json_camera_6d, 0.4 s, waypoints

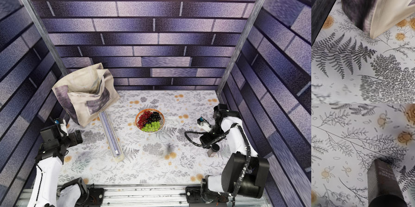R 290 207 794, -2 63 77, 85 -40 35, 89. L -455 175 792, -25 -9 96, 94 -24 22, 94. Camera 870, 1 -65 -76
{"right": {"position": [0.290, 0.207, 0.794], "rotation": [-0.528, -0.664, 0.530, 0.849, -0.397, 0.349], "gripper": 0.089}, "left": {"position": [-0.455, 0.175, 0.792], "rotation": [-0.216, -0.965, -0.146, 0.944, -0.245, 0.221], "gripper": 0.094}}

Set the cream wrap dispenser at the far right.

{"right": {"position": [0.114, 0.196, 0.806], "rotation": [-0.473, -0.788, 0.393, 0.873, -0.359, 0.332], "gripper": 0.090}, "left": {"position": [-0.455, 0.175, 0.792], "rotation": [-0.216, -0.965, -0.146, 0.944, -0.245, 0.221], "gripper": 0.094}}
